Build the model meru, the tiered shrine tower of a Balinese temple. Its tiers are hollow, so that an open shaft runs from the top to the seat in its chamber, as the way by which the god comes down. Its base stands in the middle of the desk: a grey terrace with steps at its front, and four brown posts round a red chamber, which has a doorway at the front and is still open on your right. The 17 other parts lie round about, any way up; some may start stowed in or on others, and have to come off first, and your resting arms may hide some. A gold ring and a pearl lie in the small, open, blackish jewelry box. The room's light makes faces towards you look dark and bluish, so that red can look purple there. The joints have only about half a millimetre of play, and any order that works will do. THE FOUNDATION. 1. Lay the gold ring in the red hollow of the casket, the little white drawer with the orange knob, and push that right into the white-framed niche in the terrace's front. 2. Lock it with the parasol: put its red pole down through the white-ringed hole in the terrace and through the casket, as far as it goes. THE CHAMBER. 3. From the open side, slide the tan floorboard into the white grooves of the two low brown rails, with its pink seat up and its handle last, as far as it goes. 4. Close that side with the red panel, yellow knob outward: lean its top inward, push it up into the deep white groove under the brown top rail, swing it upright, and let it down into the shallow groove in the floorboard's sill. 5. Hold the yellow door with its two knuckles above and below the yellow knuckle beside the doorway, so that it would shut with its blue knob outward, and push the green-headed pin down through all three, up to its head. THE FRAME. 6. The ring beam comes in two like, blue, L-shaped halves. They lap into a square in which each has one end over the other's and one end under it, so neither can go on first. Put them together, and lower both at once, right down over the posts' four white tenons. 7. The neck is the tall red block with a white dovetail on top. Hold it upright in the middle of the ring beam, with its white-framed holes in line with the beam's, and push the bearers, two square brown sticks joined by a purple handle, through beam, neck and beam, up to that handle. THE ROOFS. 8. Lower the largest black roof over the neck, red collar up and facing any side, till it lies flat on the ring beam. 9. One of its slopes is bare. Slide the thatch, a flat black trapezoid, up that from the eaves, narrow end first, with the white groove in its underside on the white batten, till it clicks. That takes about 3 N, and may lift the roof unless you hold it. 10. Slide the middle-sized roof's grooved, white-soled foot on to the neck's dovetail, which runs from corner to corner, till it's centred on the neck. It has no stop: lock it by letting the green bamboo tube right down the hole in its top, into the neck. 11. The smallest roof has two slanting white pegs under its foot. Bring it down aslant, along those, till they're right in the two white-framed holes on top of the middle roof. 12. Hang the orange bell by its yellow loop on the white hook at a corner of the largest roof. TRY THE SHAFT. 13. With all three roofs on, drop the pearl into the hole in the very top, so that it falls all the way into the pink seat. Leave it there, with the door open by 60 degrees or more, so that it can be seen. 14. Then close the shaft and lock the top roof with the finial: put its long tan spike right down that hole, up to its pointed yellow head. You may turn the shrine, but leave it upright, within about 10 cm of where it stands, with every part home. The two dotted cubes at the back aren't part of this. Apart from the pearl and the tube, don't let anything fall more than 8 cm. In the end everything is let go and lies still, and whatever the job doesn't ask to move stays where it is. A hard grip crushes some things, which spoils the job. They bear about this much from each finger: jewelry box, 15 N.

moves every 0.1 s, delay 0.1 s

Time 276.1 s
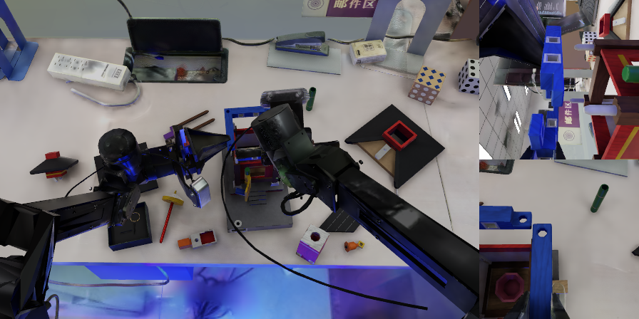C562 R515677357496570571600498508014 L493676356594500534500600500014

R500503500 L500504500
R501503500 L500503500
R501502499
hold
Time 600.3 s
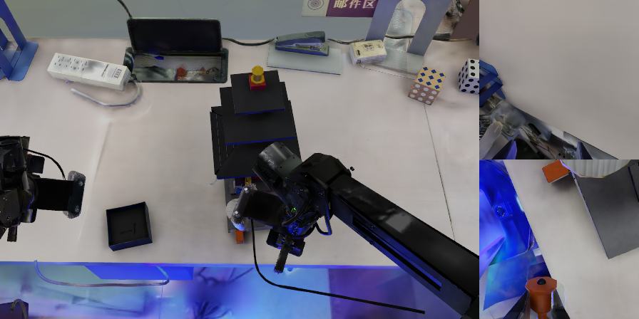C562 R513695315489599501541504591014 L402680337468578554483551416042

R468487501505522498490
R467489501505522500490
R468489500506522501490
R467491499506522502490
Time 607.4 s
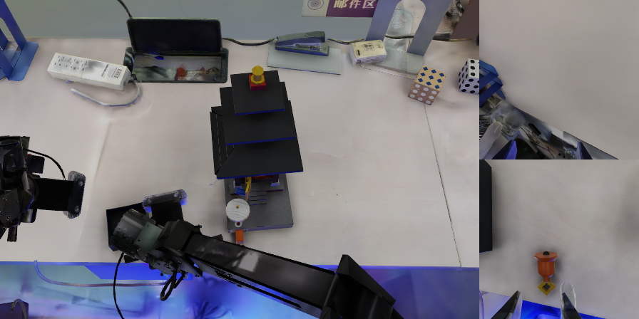C562 R466705316488591539598503522026 L402680337468578554483551416042

R502462505501508514500
R500472506500506512500
R499479508500506513500
R500483507500507516500
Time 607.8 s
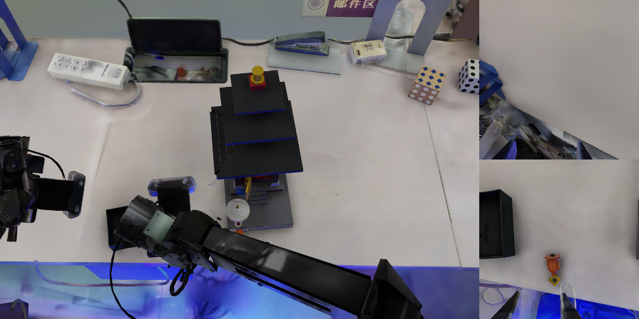C562 R467696319479589542598516514026 L402680337468578554483551416042

R500478509501508520500
R499476511501509522500
R500479510501508522500
R502480508501508522500
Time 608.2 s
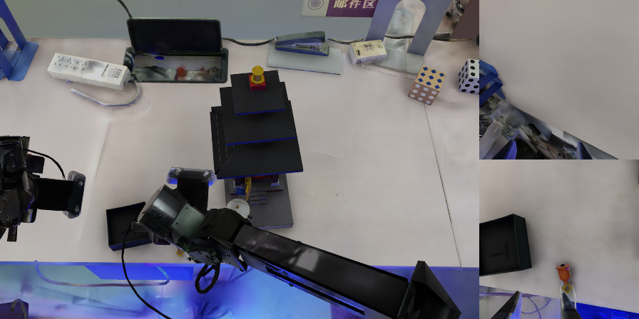C562 R469690322464581546592538503026 L402680337468578554483551416042

R503479508501507523500 L511495498499504501500
R504478507502506523500 L523490497497508502500
R506479506502506522500 L532496498495513503500
R506480504502505521500 L534506499494515504500
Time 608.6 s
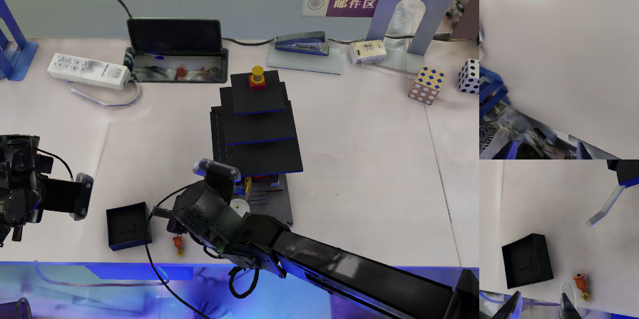C562 R473685325450569552580560496026 L409678337472579555474549417042

R503483503501503516500 L526509499494512503500
R505484502501503516500 L525512498494512504500
R509484500502503518500 L530513497494514505500
R507485501502502515500 L526512498495512504500
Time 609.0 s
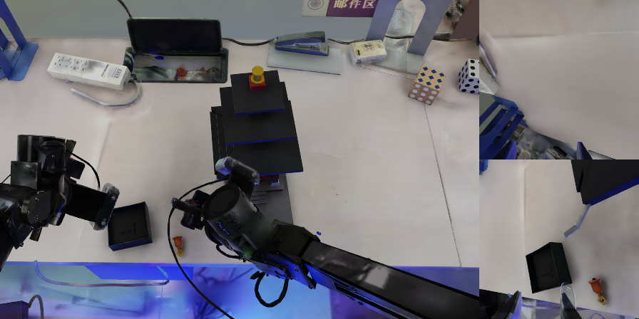C562 R477681325441559556566574492026 L421682336478582553457541420042

R507483501502502516500 L525512496494512504500
R511483498502502518500 L528514494494514505500
R510485498502502516500 L525513494495512504500
R510484497503501517500 L524513493495512505495
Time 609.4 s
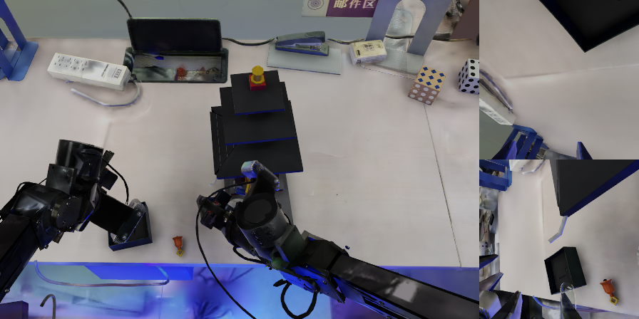C562 R482678325435546560552585491026 L432687335483584551442534425042

R514486496503501518500 L528514492495514506495
R512487497503501515500 L523512492495513505500
R513488494504500516500 L522512491496513505500
R518492491504500519500 L526514489495515506500
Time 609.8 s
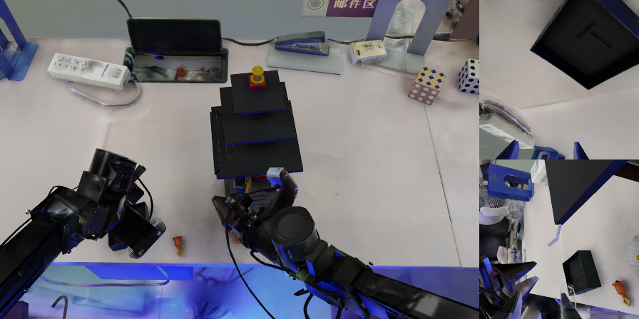C562 R488676324430533563536593492026 L441691332486586549430526434039

R514492493503500516500 L523512490496512505500
R513492491504499515500 L521511489496512505500
R517496488505499516500 L524514486496515506500
R514498490504499512500 L519512488496512505500
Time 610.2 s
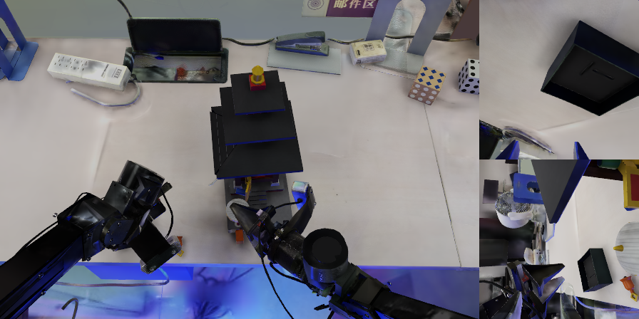C562 R496678320426519565520598494026 L451697327489588546417518447039

R504491495503499508500 L519512488497513506500
R498489498502498504500 L522514485497515507500
R498494499501498502500 L519512486497512505500
R498496498 L514511488498510505500
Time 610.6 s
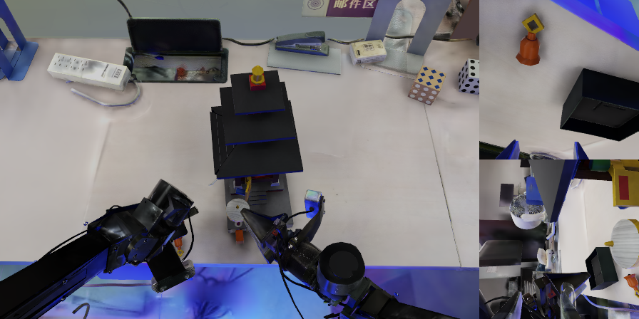C562 R498677320426514566514599496026 L460701322491589544408510462039

R498496498 L513511489498510505500
R498496498 L513512488497511505500
R498496499 L510509491498509504500
R499497500 L506509495499506503500
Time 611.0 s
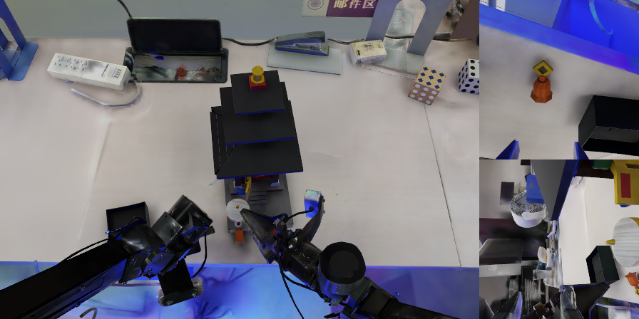C562 R498677319425513565514599496026 L464705318492590542404504473039

R499497500 L503510498499504502500
L502509500500503502500
L502508500500503502500
L502508500500503502500
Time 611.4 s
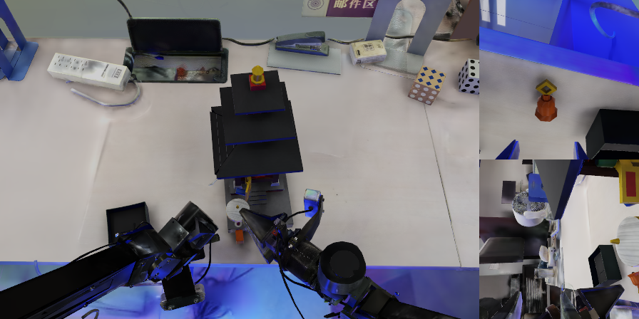C562 R497676319425512564513599496026 L466709318492590542403502476039

L501508499500503502500
L501507499500503501500
L500504500
L500502500
